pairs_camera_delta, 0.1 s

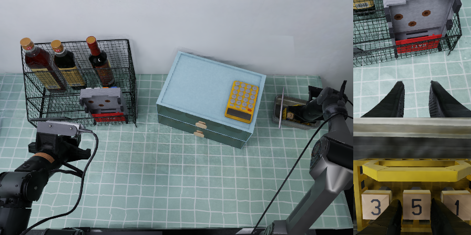R 460 4 1000, -1 28 96, 97 23 -6, 23. L -272 55 695, 8 -33 94, 99 12 -4, 18. Camera 937, 1 -43 -90

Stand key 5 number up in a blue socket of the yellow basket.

R: position x=+1 y=-16 z=-37 rotation rx=+1.8 ry=+0.6 rz=-0.2 grip=-1 | L: position x=+0 y=+0 z=+0 grip=+1
